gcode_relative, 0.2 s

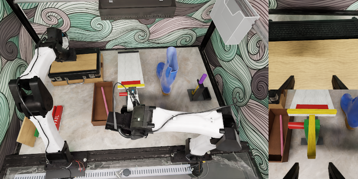R 173 -32 219, 74 1 -67, 2 -100 2, 45. L 528 314 176, 56 1 -83, 2 -100 0, 56. Camera -124 -23 853, 52 -2 -85, -5 -100 -1

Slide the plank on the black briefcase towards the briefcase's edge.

T2 G91 G1 X7.5 Y-2.2 Z-1.8 A-0.1 B0.0 C0.2 S56.3
